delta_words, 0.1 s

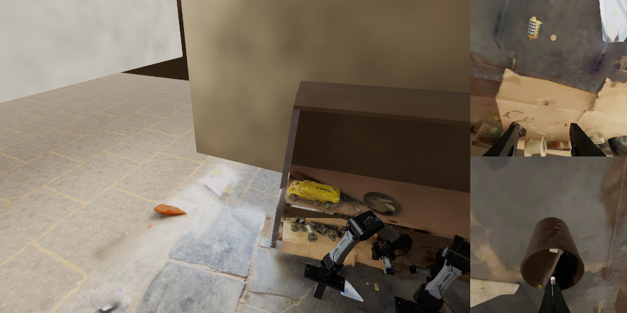R 1063 1268 706, 4 100 -3, 44 1 90, 3. L 825 1204 826, 5 97 22, -100 3 7, 53. Camera 1417, 0 53 85, 100 0 0

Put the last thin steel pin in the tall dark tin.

R right 16 down 24 near 8 tipaway 1 cw 8 tipleft 2 close 3 L right 12 down 74 near 34 tipnear 2 cw 7 tipleft 3 open 1
